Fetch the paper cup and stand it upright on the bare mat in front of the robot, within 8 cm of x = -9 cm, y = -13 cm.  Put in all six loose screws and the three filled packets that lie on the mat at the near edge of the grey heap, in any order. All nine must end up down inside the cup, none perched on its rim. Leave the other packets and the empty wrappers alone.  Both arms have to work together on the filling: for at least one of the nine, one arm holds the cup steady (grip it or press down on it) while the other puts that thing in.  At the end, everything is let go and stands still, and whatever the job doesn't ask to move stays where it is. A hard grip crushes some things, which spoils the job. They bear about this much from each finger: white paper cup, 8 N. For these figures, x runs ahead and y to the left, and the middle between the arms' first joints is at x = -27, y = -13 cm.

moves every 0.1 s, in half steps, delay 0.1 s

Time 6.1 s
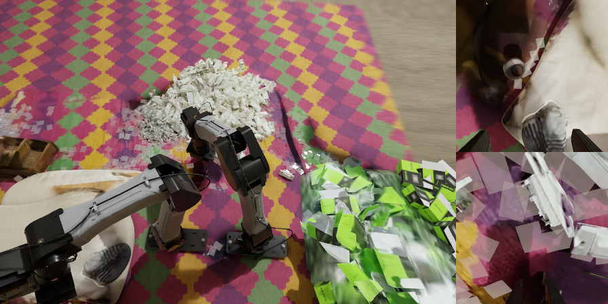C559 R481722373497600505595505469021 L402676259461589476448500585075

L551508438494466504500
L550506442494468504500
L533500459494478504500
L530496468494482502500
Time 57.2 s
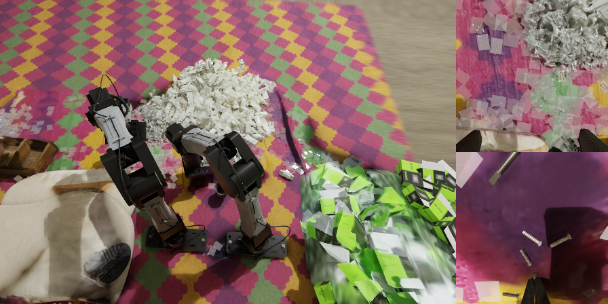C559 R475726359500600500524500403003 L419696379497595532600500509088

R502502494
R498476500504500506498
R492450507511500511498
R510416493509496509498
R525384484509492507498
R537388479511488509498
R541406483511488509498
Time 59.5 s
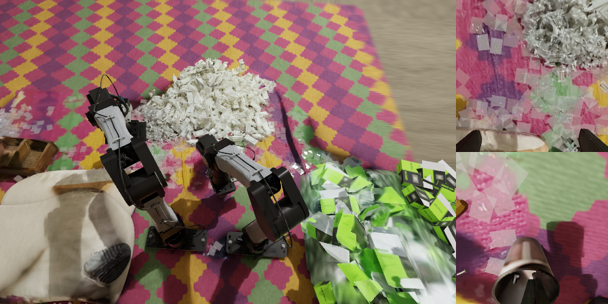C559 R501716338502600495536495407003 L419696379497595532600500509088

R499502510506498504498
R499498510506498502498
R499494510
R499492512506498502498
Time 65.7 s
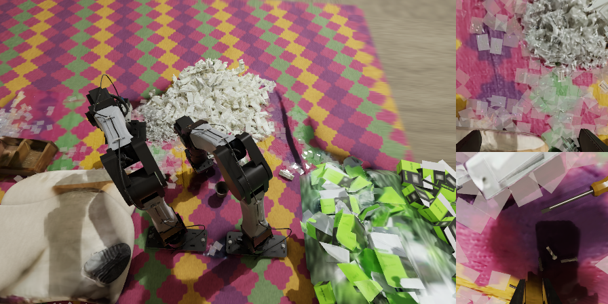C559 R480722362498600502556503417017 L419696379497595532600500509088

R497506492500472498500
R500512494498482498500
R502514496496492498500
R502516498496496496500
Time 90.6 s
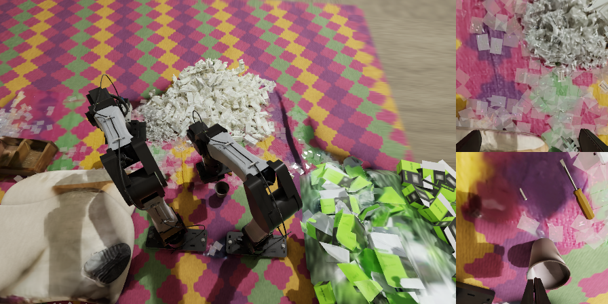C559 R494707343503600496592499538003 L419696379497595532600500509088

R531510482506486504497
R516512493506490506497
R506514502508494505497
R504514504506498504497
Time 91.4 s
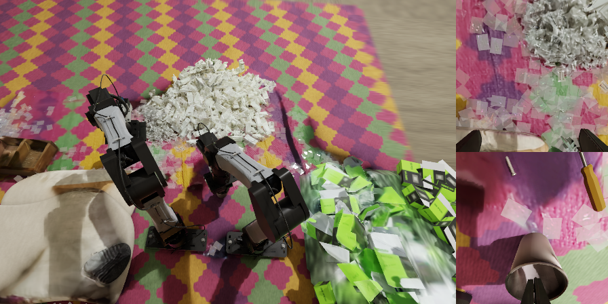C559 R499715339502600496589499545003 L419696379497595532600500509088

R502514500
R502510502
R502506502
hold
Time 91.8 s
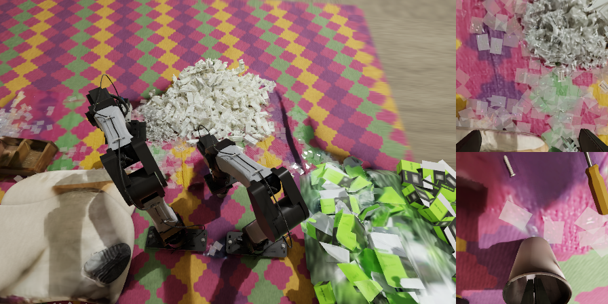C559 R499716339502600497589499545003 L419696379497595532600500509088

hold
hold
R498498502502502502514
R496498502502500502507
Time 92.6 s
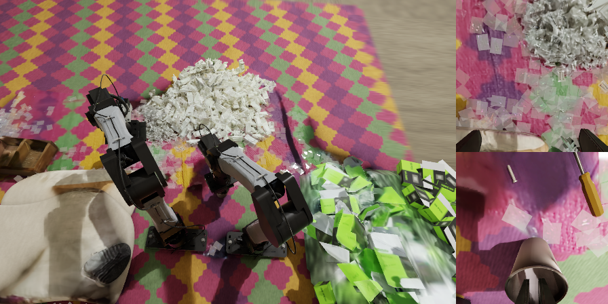C559 R498712341497600505589501546010 L419696379497595532600500509088

R452446556506470502500
R446476560504466500500
R444502558502462500500
R446518556500462498500
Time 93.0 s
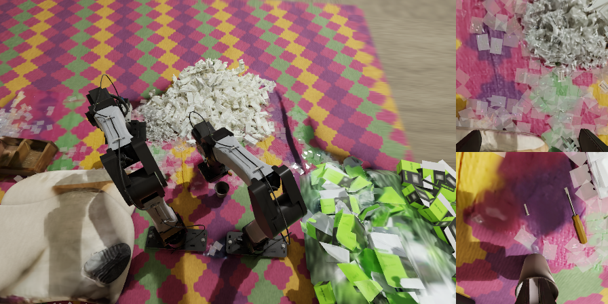C559 R492709349498600504582500558010 L419696379497595532600500509088

R455510547504470500500
R463512535506476502500
R470514528506480504500
R474518524504482504500
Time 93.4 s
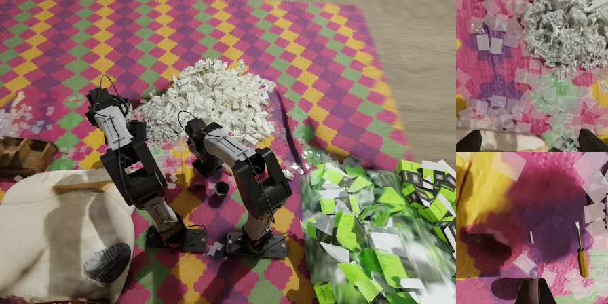C559 R487714354499600503574499567010 L419696379497595532600500509088

R477516518504484502500
R479512516504488502500
R483510511502490502500
R485510509502490500500
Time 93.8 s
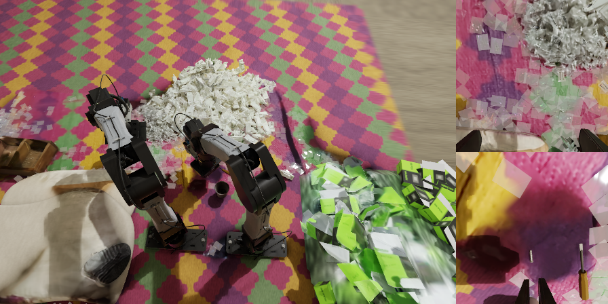C559 R485718357498600503570499571010 L419696379497595532600500509088

R485510509502490500500
R485510509502492502500
R485510509502492502500
R488504507502494502500
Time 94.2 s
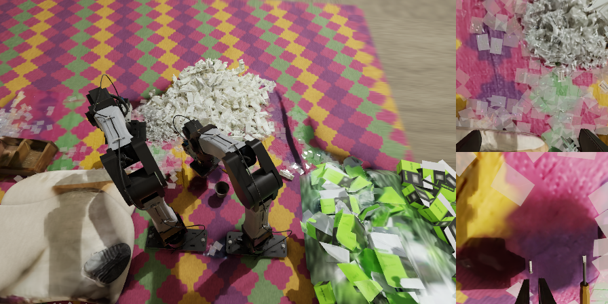C559 R484721358498600503567499574010 L419696379497595532600500509088

R490500503
R490498501
R490498501
R490498501
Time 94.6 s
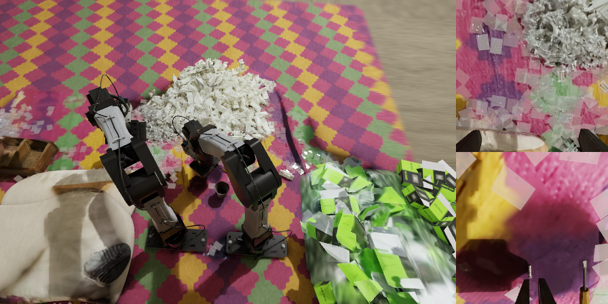C559 R484721358498600504567499575010 L419696379497595532600500509088

R492496501
R492496501
R494498502
R496498502
R496498502
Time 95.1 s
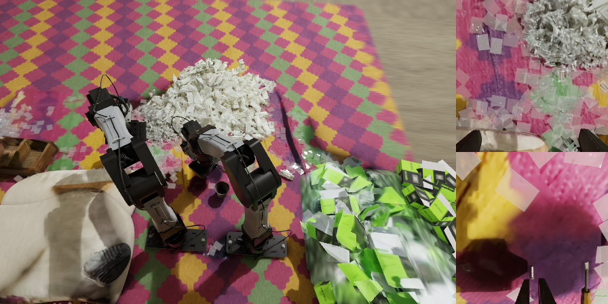C559 R483721358498600504566498575010 L419696379497595532600500509088

R496498502
R498498502
R498498502
R498498502
R498498502
R498498502
R498498502
R498498502
R498498502
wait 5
R504500500500492498511
R508502497500484498511
R510510495496486496506
R510518493494490494500
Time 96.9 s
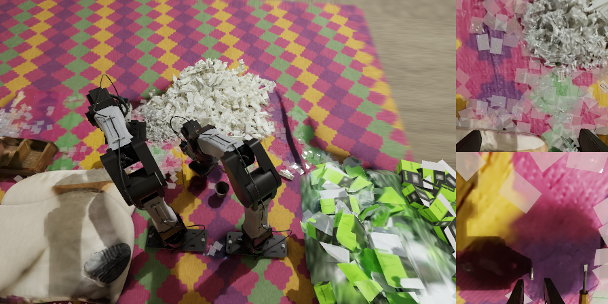C559 R483721358498600504562498578020 L419696379497595532600500509088

R509522491492494495500
R509520491494498494500
R509518491494498496500
R509518491494500494500
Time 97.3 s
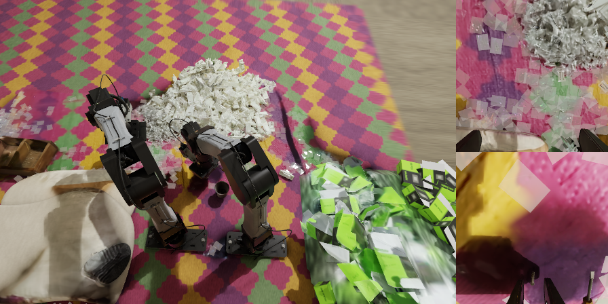C559 R484724358500600501560499580020 L419696379497595532600500509088

R511520489494500494500
R509516491494500496500
R510510493
R508508493
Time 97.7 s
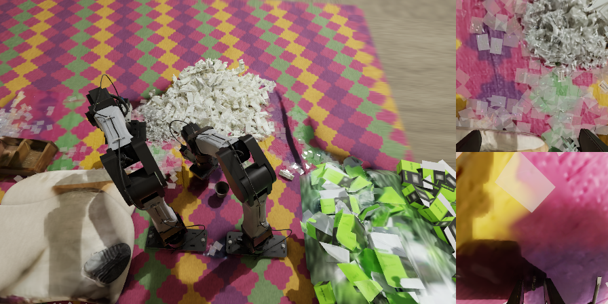C559 R484726357501600499560500580020 L419696379497595532600500509088

R508506495
R508506495
R508506495
R508504495
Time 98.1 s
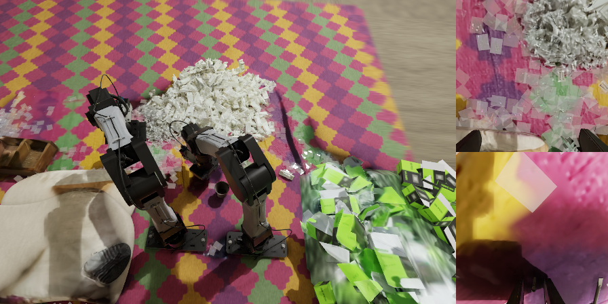C559 R484726357502600499560500580020 L419696379497595532600500509088

R506504496
R506504496
R506504496
R506504496
R504504496
R504502496
R504502496
R502502496
R504502496
R502502496
R502502496
R502502496
R502502496500500498480 L500500500500500500460
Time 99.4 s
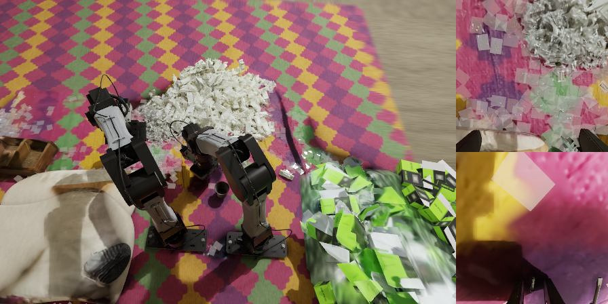C559 R485726357502600498560500580020 L419696379497595532600500509088

R502502496500500498479 L500500500500500500460
R500502496500500500494 L500500500500500500468
R498500498 L500500500500500500485
R500500496 L500500500500500500493
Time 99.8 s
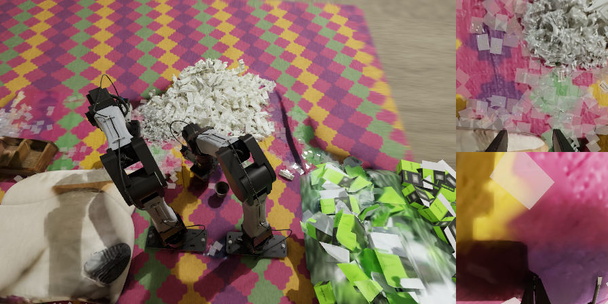C559 R485726357502600498560500580003 L419696379497595532600500509038

hold
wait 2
R494474504508500505497 L527506506500484498500
R491448511517500511497 L553512510500466498500
R498422502515508511497 L565518509500458496500
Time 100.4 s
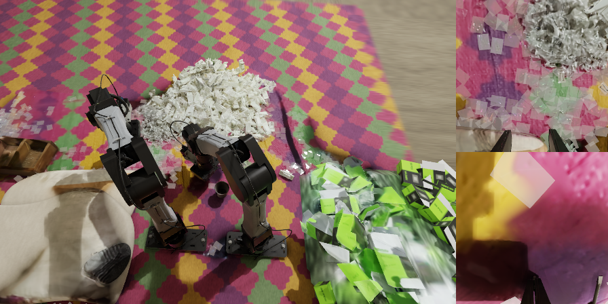C559 R486726356502600498560500580003 L421698380496595532599499515035

R502398498513514509497 L565510505500456498500
R508390493509520507497 L550504504502456500500
R495412510513518509497 L532500500502466502500
R502422504515522509497 L532504498500466500500
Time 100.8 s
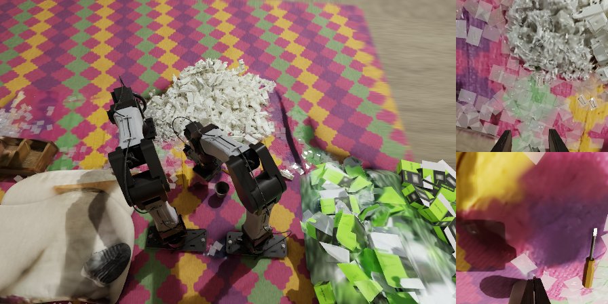C559 R489715352503600497564500577003 L432701382493595530595497532035

R517428483511524507497 L534506501500464502500
R530428468508528505497 L546508505502462502500
R522444476511522507497 L534506501502470502500
R526478470506522504497 L532508500502466502500
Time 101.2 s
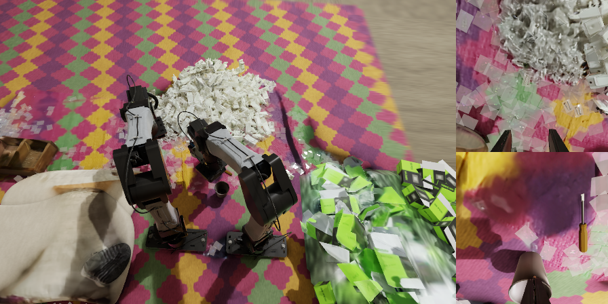C559 R494707346502600498572500570003 L439703383490596527589497545035

R533506461504524502497 L536510501502462502500
R539514455502526502497 L546514503500462502500
R522532476504520504497 L554524504500454500500
R502548500509512507497 L559534506498446500500
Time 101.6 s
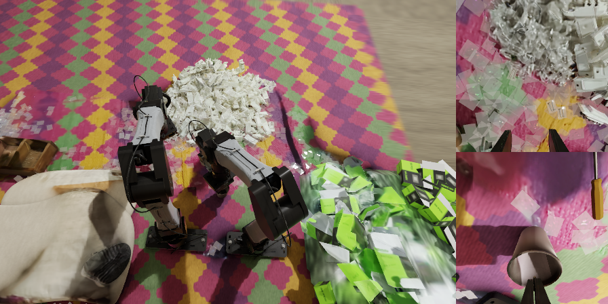C559 R500712338504600495578500563003 L446703385486595527581496558035

R494534506506508506497 L538534501498456500500
R496510502504506502497 L536542501498454500500
R493494509506504504497 L534540503498452502500
R491492511506504504497 L534540501496460502500
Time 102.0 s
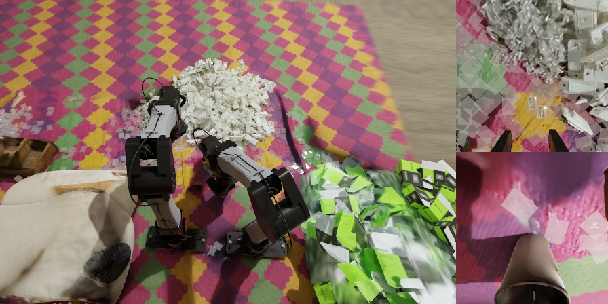C559 R501718338504600496579500561003 L455708386482596522567495574035

R491490511506504504497 L524542500498470502500
R489490513506504504497 L512534503502478504500
R491490511506502504497 L512536499500484506500
R491490511504500504497 L511540491494490506500
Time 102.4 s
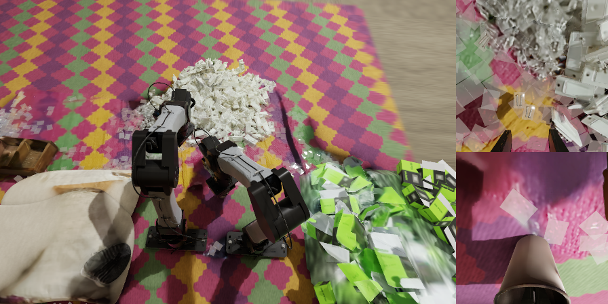C559 R501718338503600496580500560003 L459713388481596521557494582035

R493490509 L509538491494492506500
R493490509 L505532492496494506500
R493490509 L505530492496496506500
R495492508 L505528492496498506500
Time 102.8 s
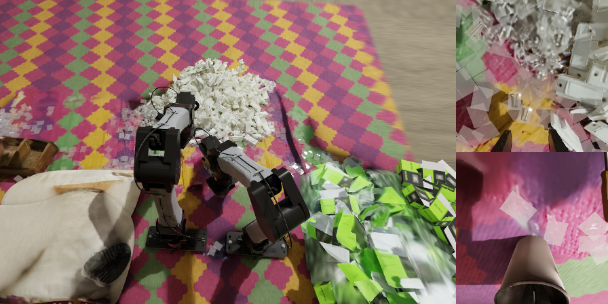C559 R501717339503600497580500560003 L460717388480596520554494584035

R496494506 L507530491494498506500
R498496502 L505526490494498506500
L503522490494498506500
L499516490496500506500
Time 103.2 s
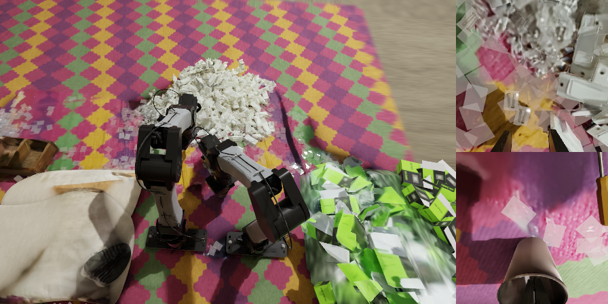C559 R500717339502600498580499560003 L461719388480596519553495585035

L499514492496500506500
L499514490496500506500
L499514490496500506500
L499512492
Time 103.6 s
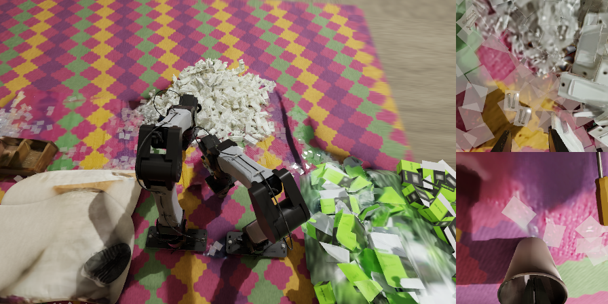C559 R500717339502600498580499560003 L461720387479596518553496585035

L498506496
hold
hold
hold
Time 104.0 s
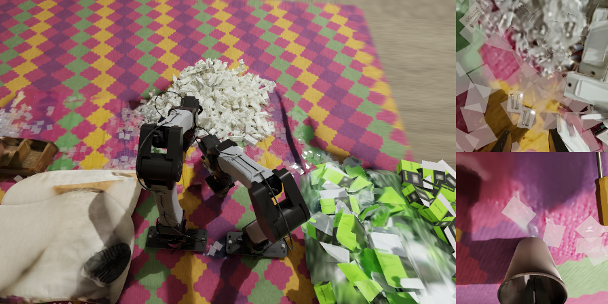C559 R500717339502600498580499560003 L461721387477596518553497585035

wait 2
R498500502500500500514 L502510498496500498500
R498500502500500500508 L504518496494500498500
L504522496492500499500
R498502500 L506520498494500498500
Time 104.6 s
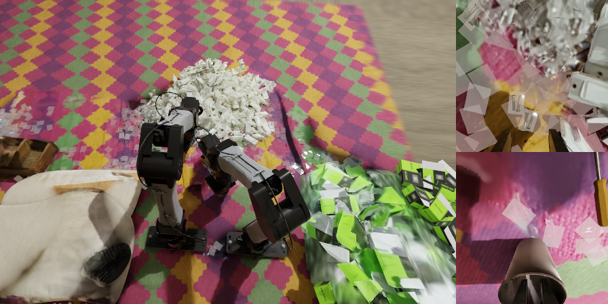C559 R500716339502600498580499560012 L461723386477596515553499585035

L504512500
L504510500496500498500
L504510500
L504514498494500498500
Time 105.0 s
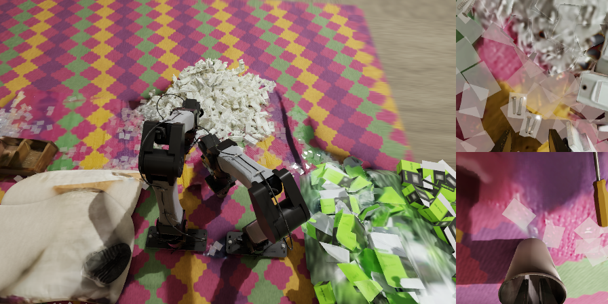C559 R500716340502600498580499560011 L461726385476596512553502585035

L504510500
L502510500
L504510500
L504510500
L504510500
L504510500
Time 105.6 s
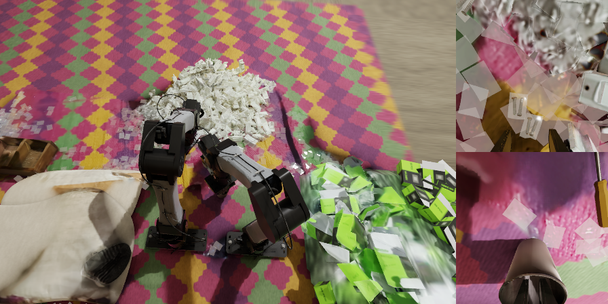C559 R500716340502600498580499560011 L461726385476596512553502585035

L504510500
L504510500
L504510500
L504510500496502496475
L504510500496502496475
L502510498496500496489
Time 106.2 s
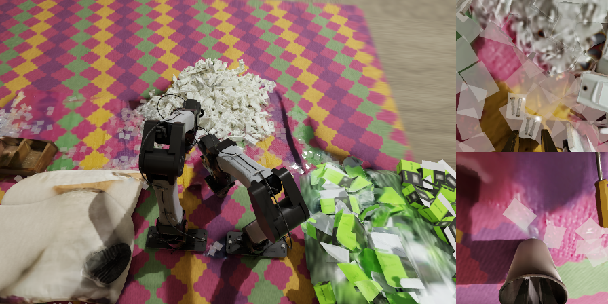C559 R500716340502600498580499560011 L461726386476596513553502585018

L502510496
L502510496
L502510496
R496474506513502509500 L502482504504500498506
R493448515525502516500 L501456510514500497500
R517412519523500514500 L521426488512502493500
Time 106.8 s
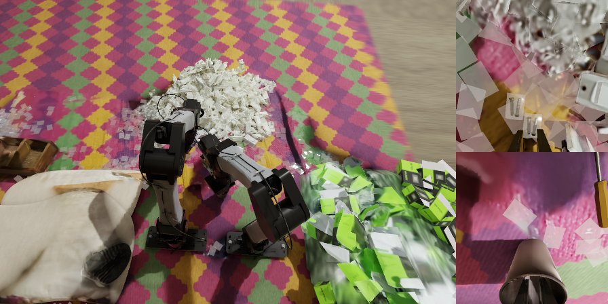C559 R499714340500600502580499560011 L461726386476596513553502585014

R546390519513500509500 L541396463509504487500
R568408519504500502500 L557394454511504483500
R572434523502496500500 L561412459515502481500
R575452516498492498500 L559434453511500481500
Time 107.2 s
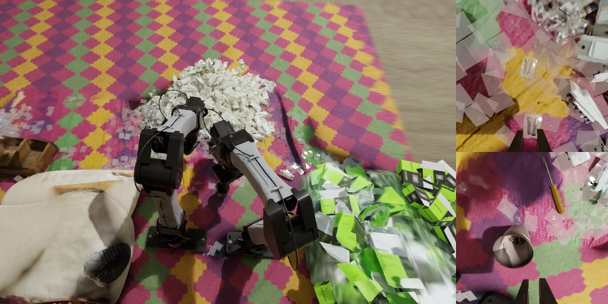C559 R508699344497600506583499556011 L468714378481597513556500583014

R555468510500490500500 L543456461507498485500
R555474510498488500500 L543462457505498486500
R565476507496488498500 L546462448505498486500
R579472514496490496500 L555460438503500484500
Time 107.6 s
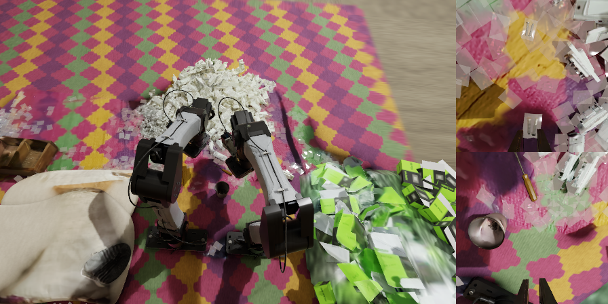C559 R517694346497600505583499556011 L474710371486598511556499583014

R559480510496490498500 L543462455507498483500
R561484507494488498500 L543468455505498484500
R569484507494490496500 L546472444503498484500
R581482512494492496500 L557472434501500482500
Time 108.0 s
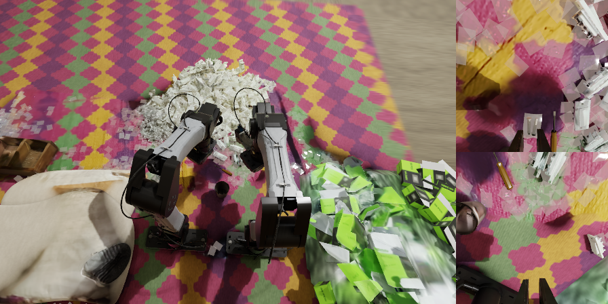C559 R529690350498600503583500556011 L483707362491599510558497581014

R561486507496490496500 L542472451505498484500
R563488505494490496500 L542478451503496484500
R571488505492490497500 L546482442501496484500
R581486508492492495500 L551484436501498484500
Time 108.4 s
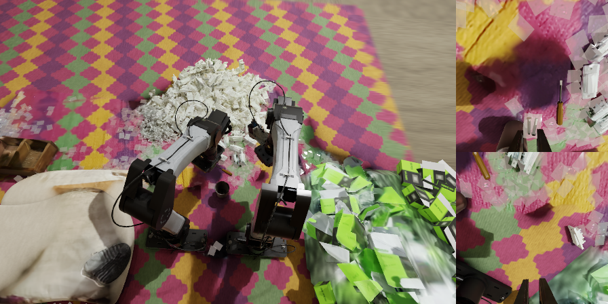C559 R540688353499600501582501557011 L490705353497600509559495580014

R567490505494492494500 L540482447501496484500
R540494497494492496500 L533492455501494486500
R521498490496492496500 L527500462501494488500
R511500487496494496500 L524504466501496488500
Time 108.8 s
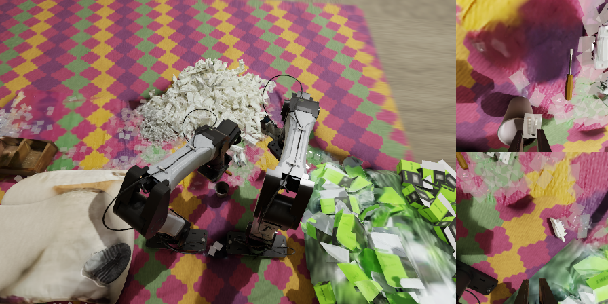C559 R547686355499600500581501558011 L496705346500600507560494580014

R509500487496496496500 L520500474503496488500
R509500487 L519496481505496488500
R509500487 L517494483505498490500
R507500489 L515494485503498490500
